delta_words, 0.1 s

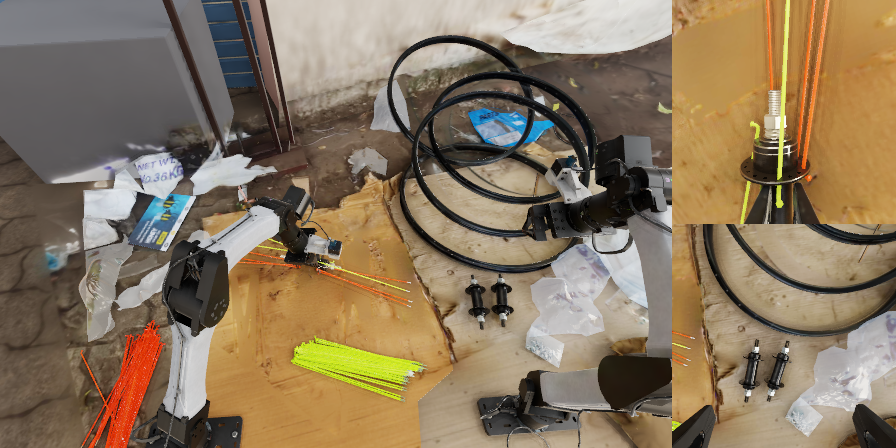R 418 542 429, -2 89 46, 100 -1 7, 95. L -83 781 517, 37 93 5, -25 16 -95, 17. Camera 838, -2 77 64, 100 3 0

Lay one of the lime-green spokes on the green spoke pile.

L tipaway 0 close 1
